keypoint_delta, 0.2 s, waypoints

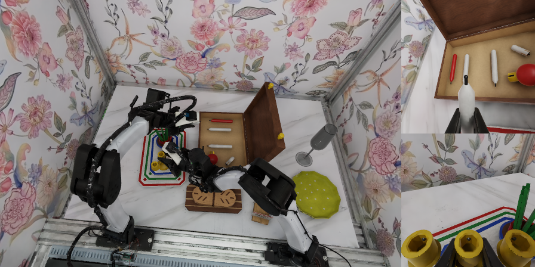R -137 802 410, -89 19 41, 42 0 91, 26. L -25 722 512, 78 56 27, 5 37 -93, 14. Camera 899, 1 84 54, 100 -2 0

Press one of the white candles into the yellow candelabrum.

R502515498510514513498515487 L447505489537419520530434495
